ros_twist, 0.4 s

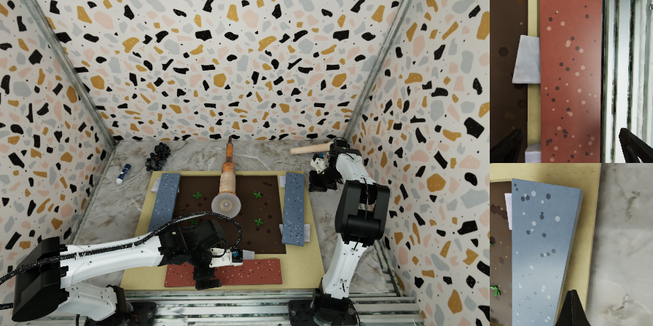R 407 -334 91, 16 30 -94, 2 -95 -30, 0. L 112 9 101, 0 -41 -91, -100 -1 1, 94. Camera -125 -61 897, 64 -2 -77, -2 -100 1

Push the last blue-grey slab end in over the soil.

right_twist: {linear: {x: 0.073, y: -0.004, z: -0.020}, angular: {x: 0.00, y: -0.08, z: -0.03}}
right_gripper: {position: 0.000}
left_twist: {linear: {x: 0.000, y: 0.000, z: 0.000}, angular: {x: 0.00, y: 0.00, z: 0.00}}
left_gripper: {position: 0.094}
